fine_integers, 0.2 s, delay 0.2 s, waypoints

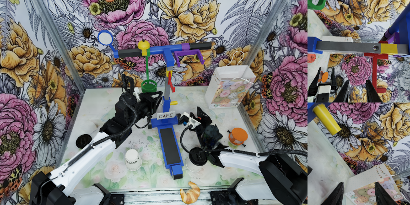R 363 -159 209, 100 8 0, 4 -51 86, 49. L 338 33 363, 71 -70 -8, 7 -4 100, 27. Camera -109 72 860, 64 -2 -77, -3 -100 0
36341,-15930,20898,15786,9798,16460,4919,33840,3286,36326,15476,6599,5847,2746

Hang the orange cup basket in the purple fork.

35603,-20535,18211,19079,5653,15826,4958,32789,3031,39120,14836,5745,5772,2736
